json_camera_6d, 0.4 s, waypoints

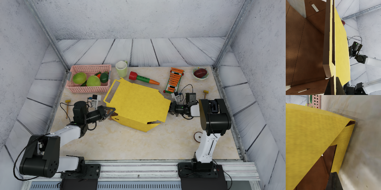R 126 84 1017, -90 -1 44, 39 46 79, 0. L -166 83 918, 83 -26 50, 38 -38 -84, 2. Camera 950, -2 -55 -83
{"right": {"position": [0.126, 0.084, 1.017], "rotation": [0.211, -0.886, 0.413, 0.391, 0.464, 0.795], "gripper": 0.000}, "left": {"position": [-0.166, 0.083, 0.918], "rotation": [-0.412, -0.886, 0.215, 0.382, -0.381, -0.842], "gripper": 0.002}}

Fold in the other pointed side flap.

{"right": {"position": [0.146, 0.059, 1.033], "rotation": [-0.144, -0.932, 0.333, 0.434, 0.243, 0.868], "gripper": 0.000}, "left": {"position": [-0.168, 0.080, 0.920], "rotation": [-0.435, -0.876, 0.211, 0.389, -0.394, -0.833], "gripper": 0.000}}
